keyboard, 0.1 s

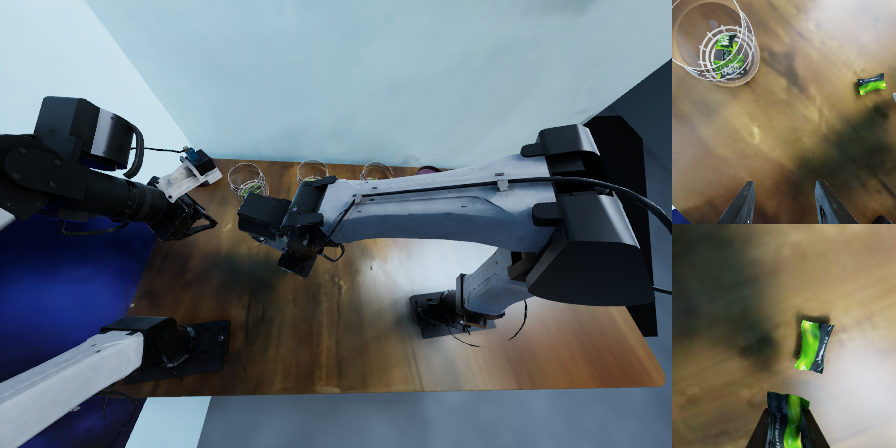R -55 471 137, -15 99 5, 35 1 94, 21. L -247 381 192, 27 92 29, 74 -1 -67, 43. Camera 520, 5 90 43, 100 -6 0

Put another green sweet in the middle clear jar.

R> d1 r9 w24 e1 x17
